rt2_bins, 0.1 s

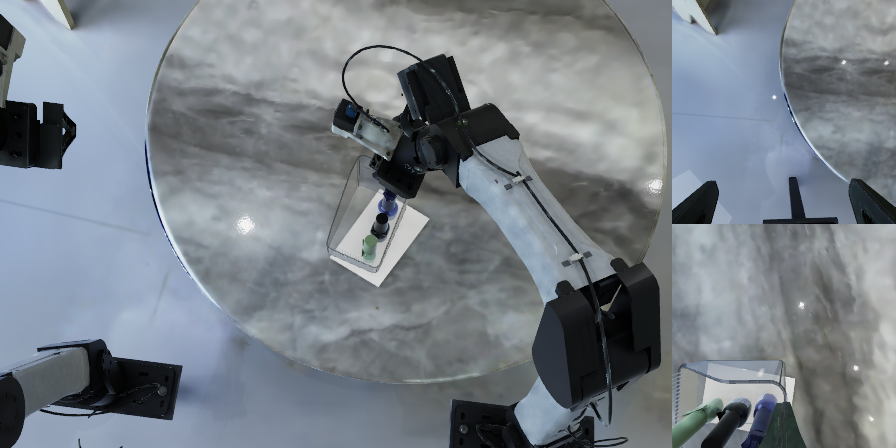R 349 -54 142, 15 46 -88, 95 -30 0, 2. L 272 349 326, 48 -2 -88, -2 -100 0, 92. Camera 9 -34 957, 29 3 -96, 12 -99 0

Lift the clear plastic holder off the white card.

0 131 137 127 128 129 124 255 128 128 128 128 128 128 0
